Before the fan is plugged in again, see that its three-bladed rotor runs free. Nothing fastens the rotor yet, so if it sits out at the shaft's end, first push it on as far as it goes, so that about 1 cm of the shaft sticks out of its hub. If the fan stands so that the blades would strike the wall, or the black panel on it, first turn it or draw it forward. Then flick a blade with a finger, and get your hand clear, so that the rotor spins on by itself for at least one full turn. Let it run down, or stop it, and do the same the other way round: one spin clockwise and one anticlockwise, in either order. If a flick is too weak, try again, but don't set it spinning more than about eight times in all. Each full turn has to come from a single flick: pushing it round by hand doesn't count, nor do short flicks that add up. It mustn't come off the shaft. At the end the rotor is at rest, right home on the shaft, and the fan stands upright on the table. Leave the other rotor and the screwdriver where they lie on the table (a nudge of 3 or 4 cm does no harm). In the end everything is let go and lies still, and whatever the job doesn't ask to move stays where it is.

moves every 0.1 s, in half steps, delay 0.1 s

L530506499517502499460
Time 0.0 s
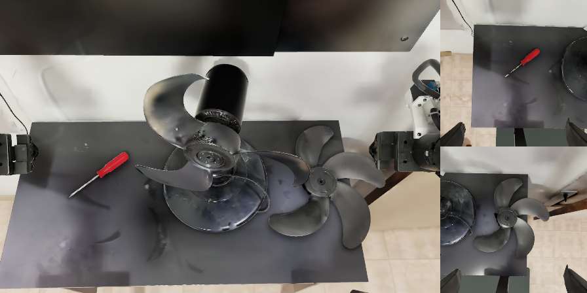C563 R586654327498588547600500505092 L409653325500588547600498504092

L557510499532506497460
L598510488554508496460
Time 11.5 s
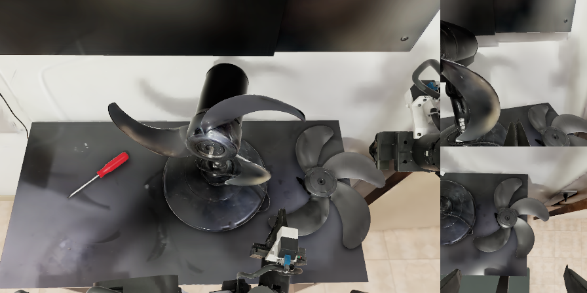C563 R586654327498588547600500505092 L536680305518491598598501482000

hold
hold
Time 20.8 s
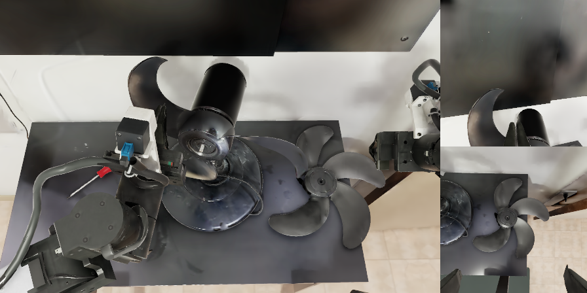C563 R586654327498588547600500505092 L484611322518492598598500482000

hold
hold
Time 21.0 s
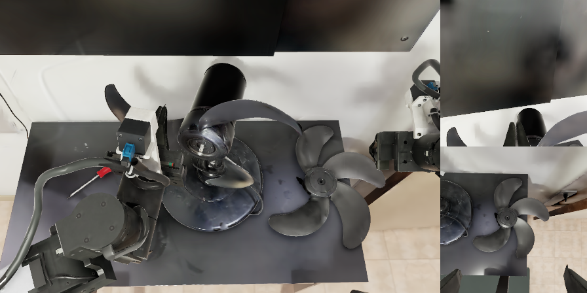C563 R586654327498588547600500505092 L484611322518492598598500482000

hold
hold
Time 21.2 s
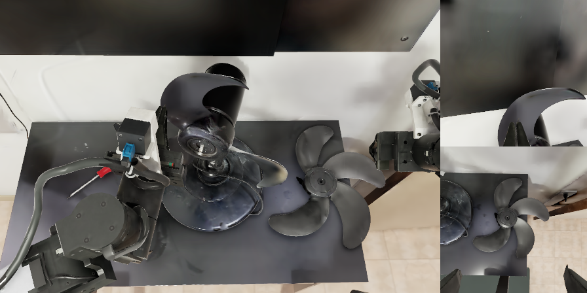C563 R586654327498588547600500505092 L484611322518492598598500482000

hold
hold
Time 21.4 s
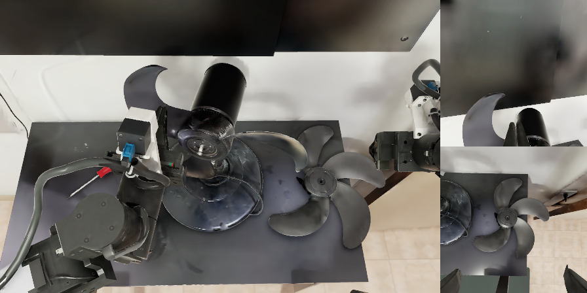C563 R586654327498588547600500505092 L484611322518492598598500482000

hold
hold
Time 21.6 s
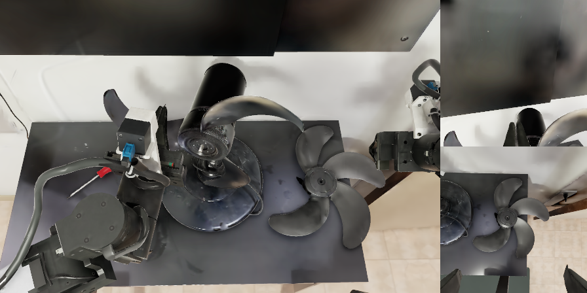C563 R586654327498588547600500505092 L484611322518492598598500482000

hold
hold
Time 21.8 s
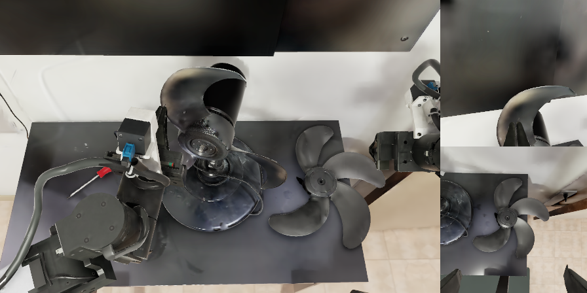C563 R586654327498588547600500505092 L484611322518492598598500482000

hold
hold
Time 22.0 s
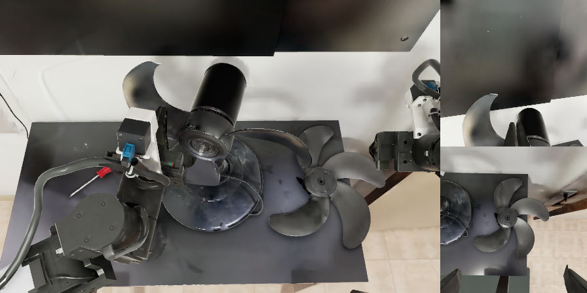C563 R586654327498588547600500505092 L484611322518492598598500482000

hold
hold
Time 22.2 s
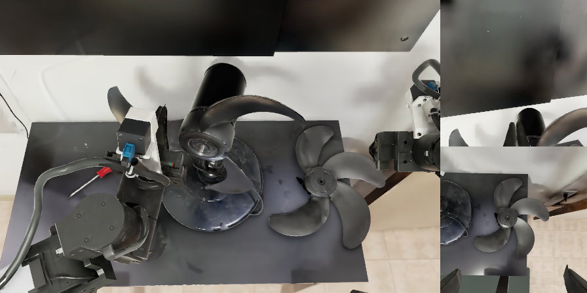C563 R586654327498588547600500505092 L484611322518492598598500482000

hold
hold
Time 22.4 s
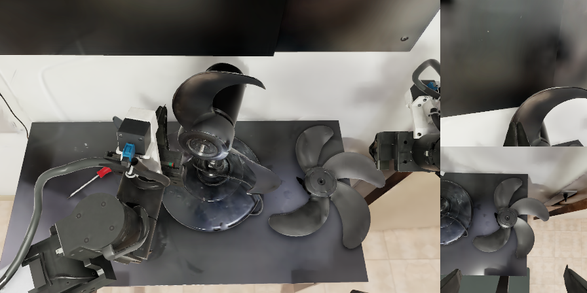C563 R586654327498588547600500505092 L484611322518492598598500482000

hold
hold
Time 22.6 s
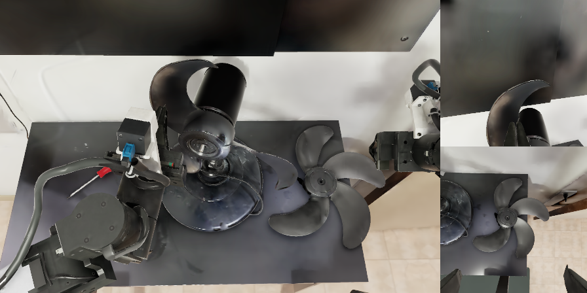C563 R586654327498588547600500505092 L484611322518492598598500482000

hold
hold
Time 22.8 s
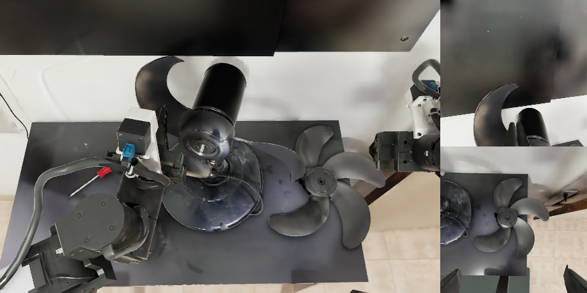C563 R586654327498588547600500505092 L484611322518492598598500482000

hold
hold
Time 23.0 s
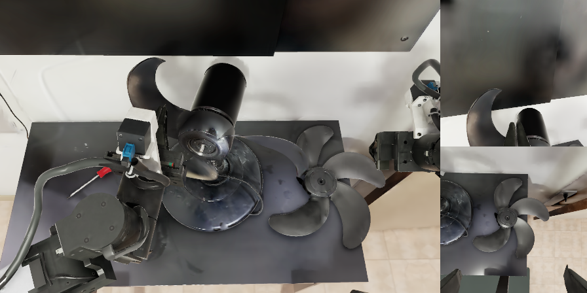C563 R586654327498588547600500505092 L484611322518492598598500482000

hold
hold
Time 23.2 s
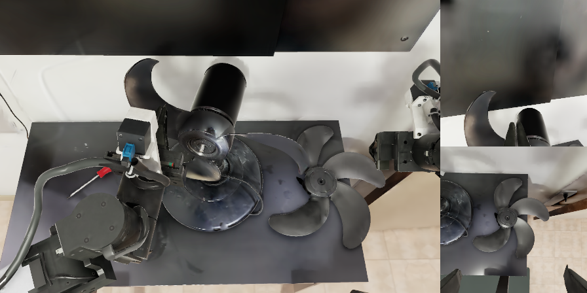C563 R586654327498588547600500505092 L484611322518492598598500482000

hold
hold
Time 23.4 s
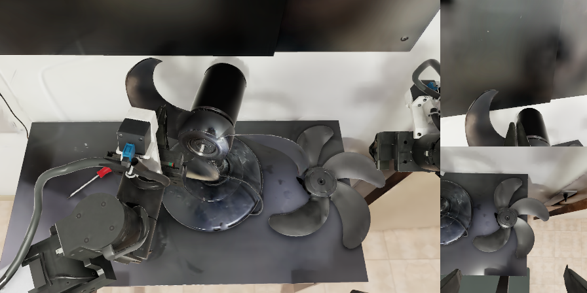C563 R586654327498588547600500505092 L484611322518492598598500481000

hold
hold
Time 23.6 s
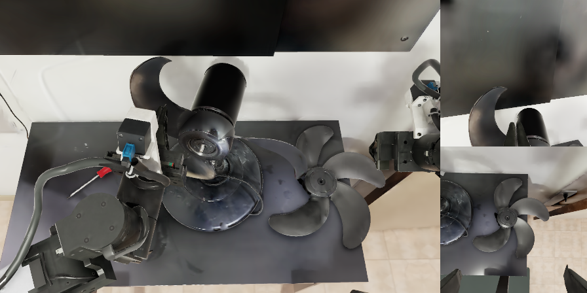C563 R586654327498588547600500505092 L484611322519492598598500481000

hold
hold
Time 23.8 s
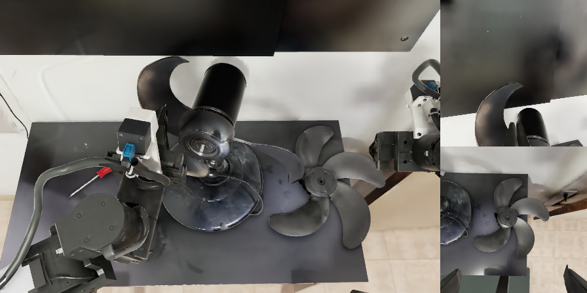C563 R586654327498588547600500505092 L484611322519492598598500481000

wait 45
L483498488500500500540
L467496477500500500540
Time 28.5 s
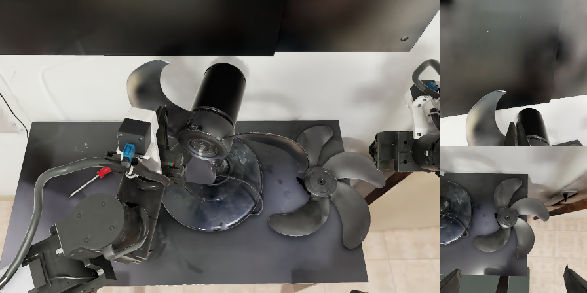C563 R586654327498588547600500505092 L484611322519492598598500481017

L443494460500500500540
L429492451501500498540
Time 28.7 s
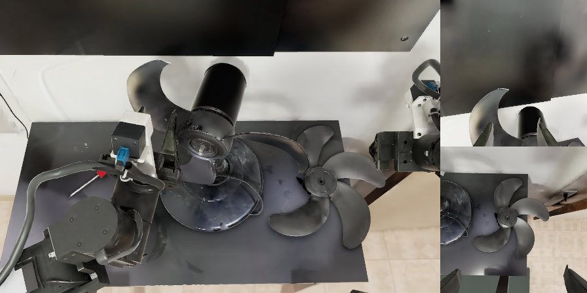C563 R586654327498588547600500505092 L480611319520493598598501480048

L435494459500498500540
L449498470500496500523
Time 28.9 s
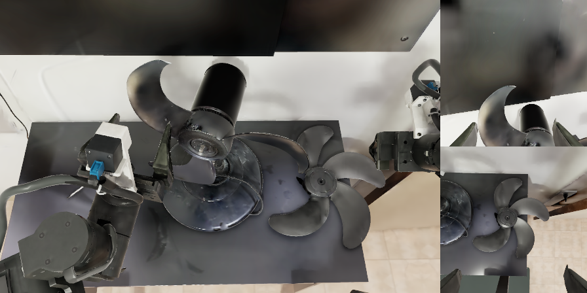C563 R586654327498588547600500505092 L476610315521492597598499479076

L475506486499494504508
L491514495498494506500
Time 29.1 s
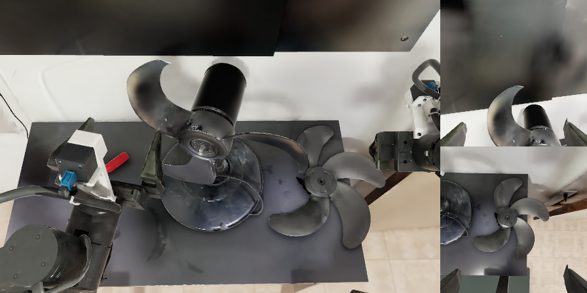C563 R586654327498588547600500505092 L471608313521491597598498479090

L498514501498494506500
L498512501498496506500
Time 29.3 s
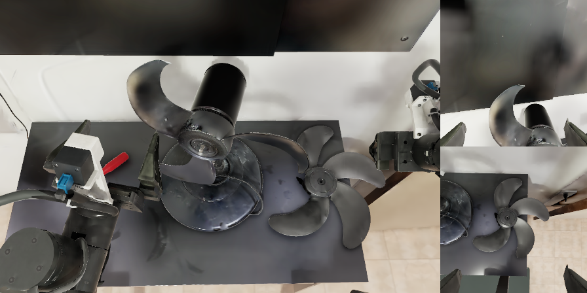C563 R586654327498588547600500505092 L471609312520491598598498479090

L498508501499496504500
L498508501
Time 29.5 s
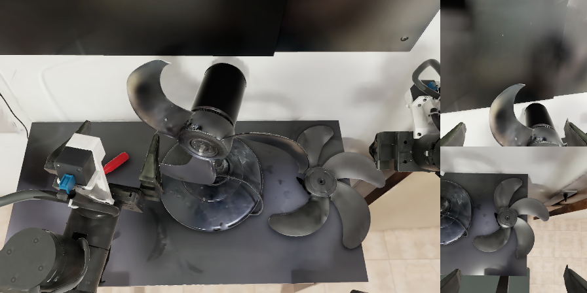C563 R586654327498588547600500505092 L471609312520491598598499480090

L498508501
L500506500
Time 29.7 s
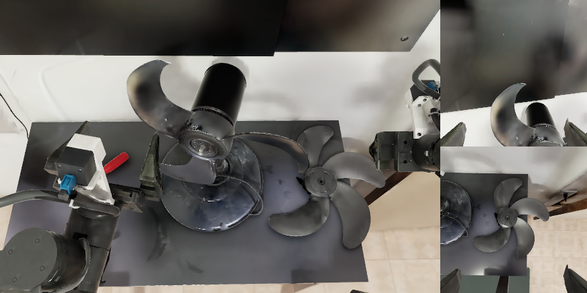C563 R586654327498588547600500505092 L471609312519492598598499480090

hold
hold
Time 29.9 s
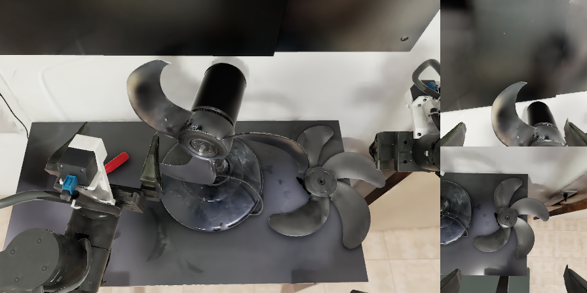C563 R586654327498588547600500505092 L471610312519492598598500481090

hold
hold
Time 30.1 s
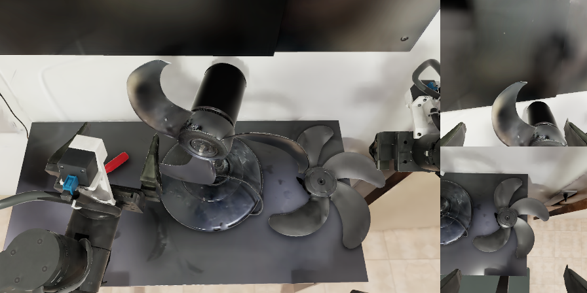C563 R586654327498588547600500505092 L471610312519492598598500481090

hold
hold
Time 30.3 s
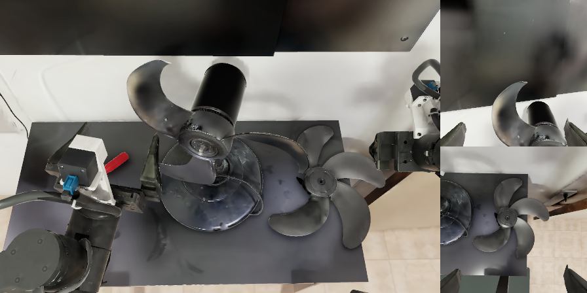C563 R586654327498588547600500505092 L471610312519492598598500481090

hold
hold
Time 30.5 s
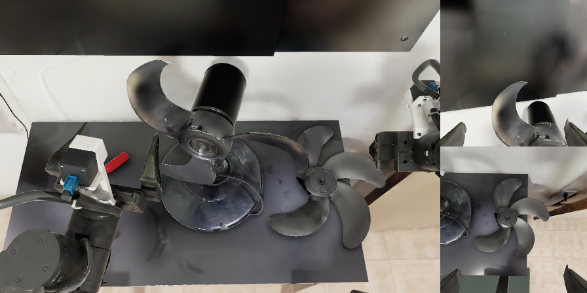C563 R586654327498588547600500505092 L471610312519492598598500481090

hold
hold
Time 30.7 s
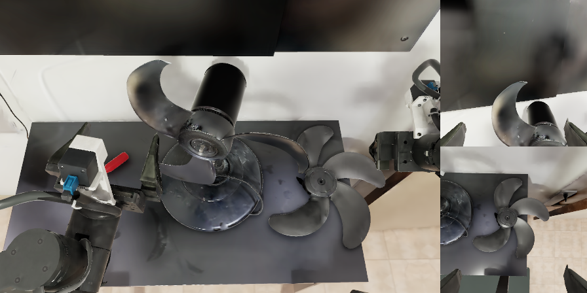C563 R586654327498588547600500505092 L471610312519492598598500481090

hold
hold
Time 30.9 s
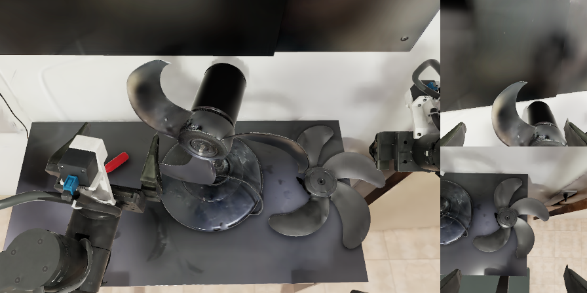C563 R586654327498588547600500505092 L471610312519492598598500481090

hold
hold
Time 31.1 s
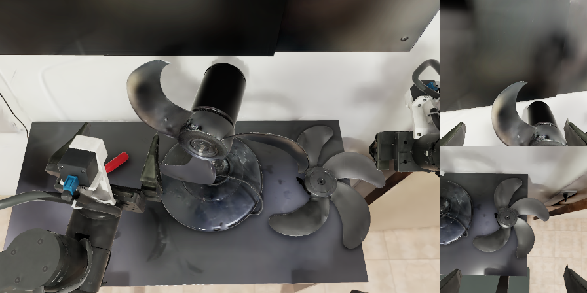C563 R586654327498588547600500505092 L471610312519492598598500481090

done
